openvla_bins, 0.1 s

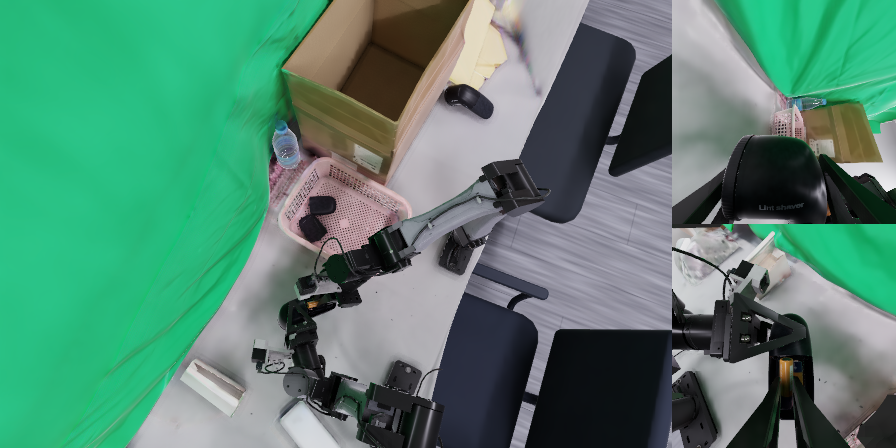R -36 174 1049, -60 56 57, -35 -83 44, 14. L -102 208 1081, -32 -83 46, 14 -52 -84, 76. Camera 1200, 0 -27 -96

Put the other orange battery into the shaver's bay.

128 129 129 129 128 128 0 128 128 128 128 128 128 97
